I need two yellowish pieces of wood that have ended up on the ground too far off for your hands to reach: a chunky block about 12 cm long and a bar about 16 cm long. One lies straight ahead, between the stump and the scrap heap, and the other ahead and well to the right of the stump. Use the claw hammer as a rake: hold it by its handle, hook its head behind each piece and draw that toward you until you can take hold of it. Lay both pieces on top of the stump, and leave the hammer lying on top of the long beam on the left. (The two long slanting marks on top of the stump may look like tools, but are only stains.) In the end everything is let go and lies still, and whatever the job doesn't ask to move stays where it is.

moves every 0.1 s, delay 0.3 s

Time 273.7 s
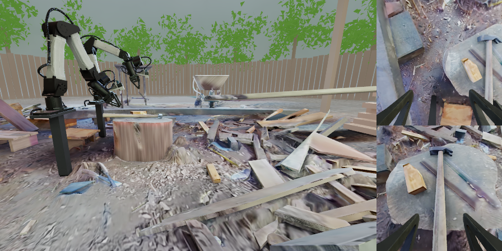C513 R391534528568570520528500404074 L404508596533594503522496403093

R501500498
hold
hold
hold
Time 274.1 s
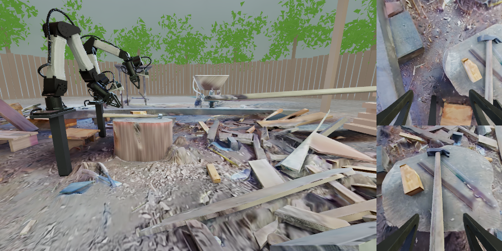C513 R391534527571568518526498403074 L404508596533594503522496403093

hold
R501514505
R502527510
R502534510
R502529511
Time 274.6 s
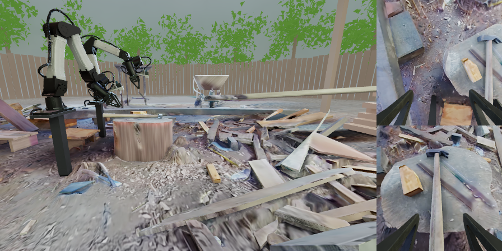C513 R391535527572568518525498403074 L404508596533594503522496403093

R503518513505499499500
R502512512506499499500
R502507510505499500479
R501505507503499500479
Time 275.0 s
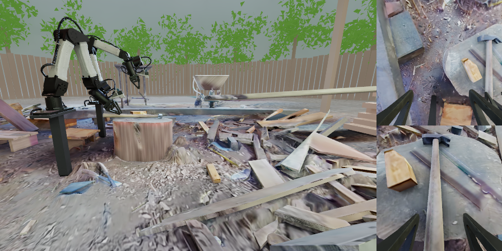C513 R391547527571569515525494403074 L404508596533594503522496403093

R500503505502499500460
R500502503501499501460
R500501502500499501460
R500501501500499501472
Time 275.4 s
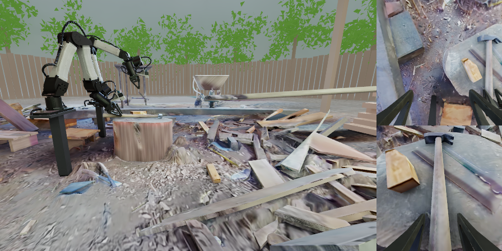C513 R392549529572568517525498403041 L404508596533594503522496403093

R500501502500499501472
R500501502500499501472
R500476501
R500452502
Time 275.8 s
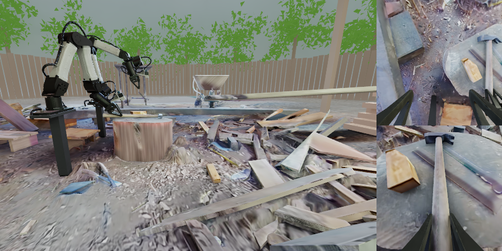C513 R392549529572568517525498403029 L404508596533594503522496403093

R499429502
R502413504
R507428506503502496490
R507453504502502495490
R509470501501503494490
R510472503503503492490
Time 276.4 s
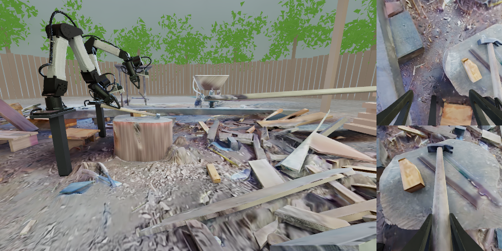C513 R389533529566573519528499404029 L404508596533594503522496403093

R512470507505503491490
R512470507505503491490
R512471508505503492490
R512473508506503492490
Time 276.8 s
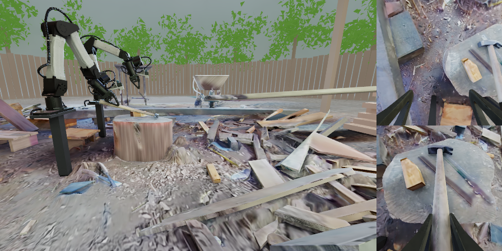C513 R389533528565574516529496404029 L404508596533594503522496403093

R512476509507503492490
R510482507505503492490
R508489504503503493490
R506494503502502495490
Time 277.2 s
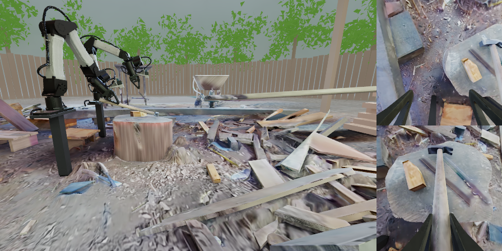C513 R389528529566573517528497404029 L404508596533594503522496403093

R504497503502501497490
R502499504
R501500504
R500501502
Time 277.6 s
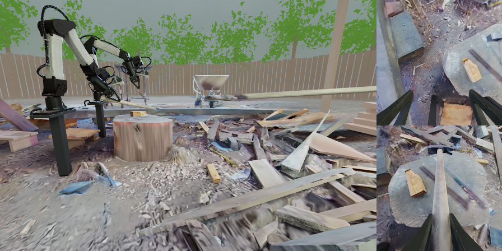C513 R391526529570569516526496403029 L404508596533594503522496403093

R499502501
R499503500
R499503499
R499503499
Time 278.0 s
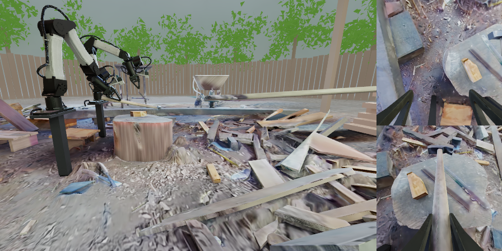C513 R392525530571568518526498403029 L404508596533594503522496403093

R499503499
R499503499
R499503499
R499503499
R510502489
R522502479499500501490
R530501471
R524501473
R521498476502499503490
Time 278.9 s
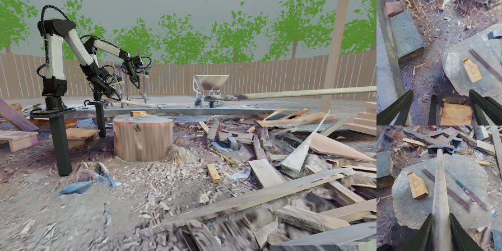C513 R394525529572568518527497404029 L404508596533594503522496403093

R521497482504496504490
R524496482505495504490
R518497488506495504490
R519497487506495503490
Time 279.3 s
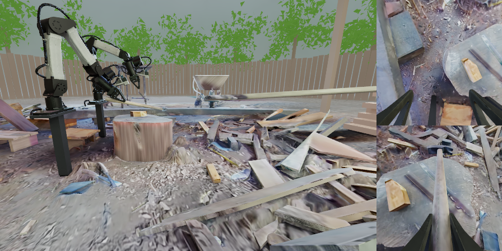C513 R404526518572568510521493402029 L404508596533594503522496403093

R519497488507494503490
R524496487508492503490
R518494494509493502490
R520492494509493501490
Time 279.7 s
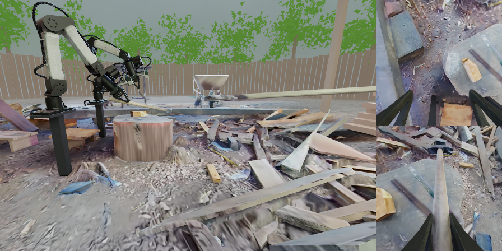C513 R413526509571570507518491402029 L404508596533594503522496403093

R522491496510492501490
R527490495512491501490
R522489501512491500490
R525487501512491499490
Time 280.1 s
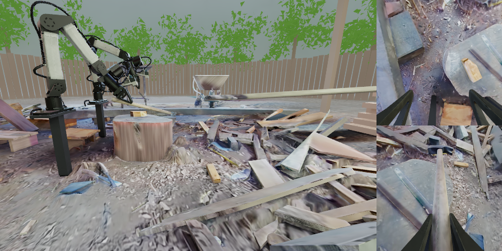C513 R420527500569572503517488402029 L404508596533594503522496403093

R529486503513490498490
R536485503514489498490
R532484510514490497490
R537485511514490496490
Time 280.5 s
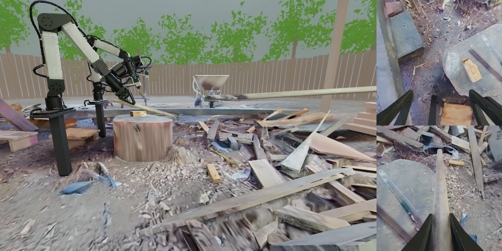C513 R427528490567574500515487402029 L404508596533594503522496403093

R538487510514489497490
R543490508514489498490
R536488512514489497490
R537490510514490497490
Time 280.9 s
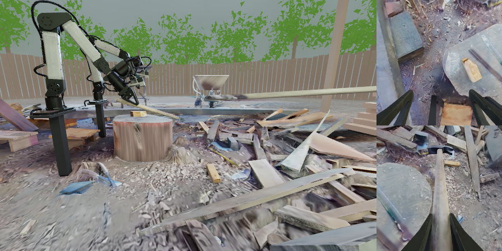C513 R435528482565576499513487402029 L404508596533594503522496403093

R538493509514489498490
R543497507515488500490
R534496511514488500490
R532498510514489501490
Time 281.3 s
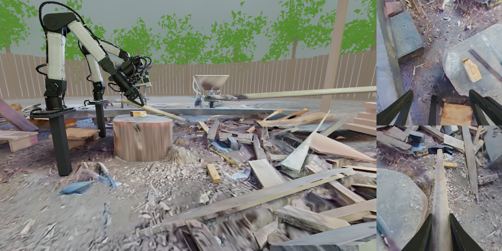C513 R444528476564577498511488401029 L404508596533594503522496403093

R533502510513488502490
R538508508514488504490
R529506512514488503490
R528507510514489504490
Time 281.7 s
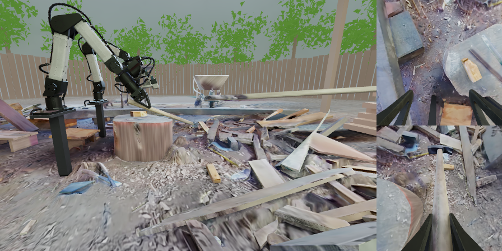C513 R454530469562578497510487401029 L404508596533594503522496403093

R529509510514489505490
R537513509514489505490
R528509513515490504490
R526511512515490504490
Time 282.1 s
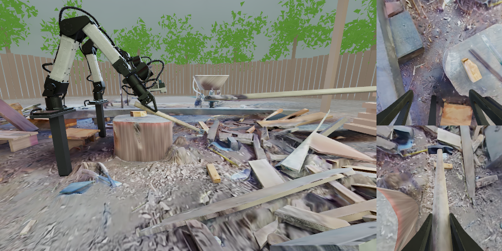C513 R463535463557582495511487401029 L404508596533594503522496403093

R527513510515490506490
R534517508515490507490
R525513512516491505490
R522513511516491506490
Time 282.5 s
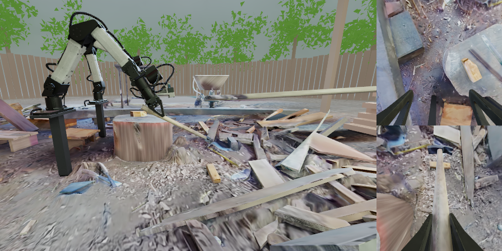C513 R472540458552585494511486402029 L404508596533594503522496403093

R523515510516491507490
R529518509516491508490
R522516512517492506490
R515514513517493507490
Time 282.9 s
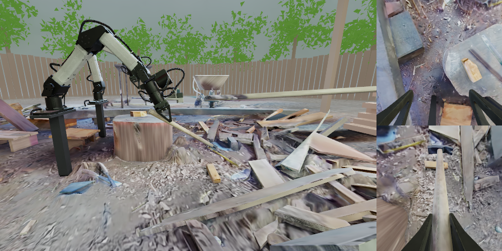C513 R481545453547588492511485402029 L404508596533594503522496403093

R510513515517492507490
R512512517517492507490
R509511518517492506490
R506509519518493505490
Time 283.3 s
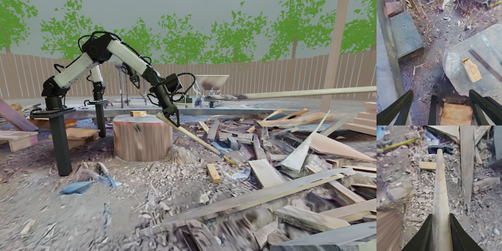C513 R490550448543590491511485402029 L404508596533594503522496403093

R503508520518493505490
R502508520518494504490
R503507521518494504490
R503507521518494504490
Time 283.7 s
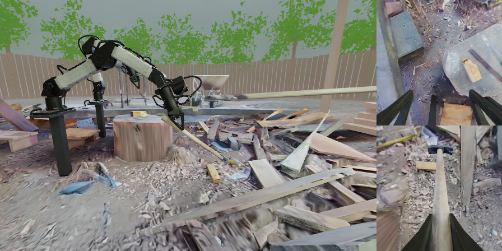C513 R494552446540591490512484402029 L404508596533594503522496403093

R504507521518494504490
R501506521518494503490
R497504522518494503490
R495503523518494503490
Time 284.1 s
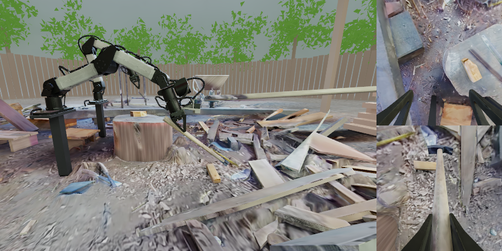C513 R496554445538592490513484402029 L404508596533594503522496403093

R496503524518494502490
R498502524518494501490
R499501524518494500490
R499501524518494500490
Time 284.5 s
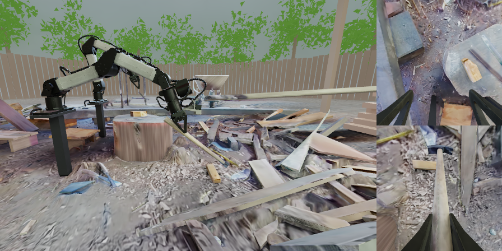C513 R496554444536593490513484402029 L404508596533594503522496403093

R499501525517494500490
R499501525515494500490
R500501524514494500490
R500500522512495500490
